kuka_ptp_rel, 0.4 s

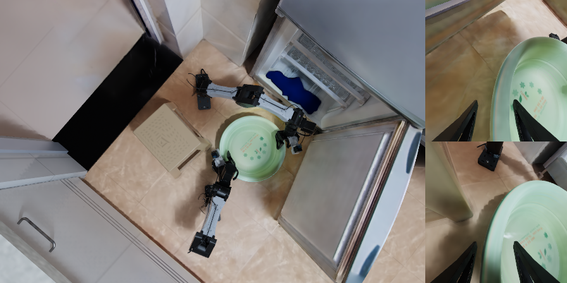R joints 63 52 21 -15 -15 -42, 78 -51 84, 6 73 -68, 92 23 33, 59. L joints -28 138 121 -60 44 47, 397 -35 83, -19 -68 -71, -95 -4 30, 59. Camera 15 -44 1529, 1 5 -100, 100 -9 1

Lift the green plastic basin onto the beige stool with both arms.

R: PTP_REL {A1 -0.20, A2 0.04, A3 -0.01, A4 0.16, A5 0.04, A6 -0.01}
R: GRIP(59.6)
L: PTP_REL {A1 0.00, A2 -0.07, A3 -0.04, A4 -0.12, A5 0.14, A6 0.04}
L: GRIP(60.5)
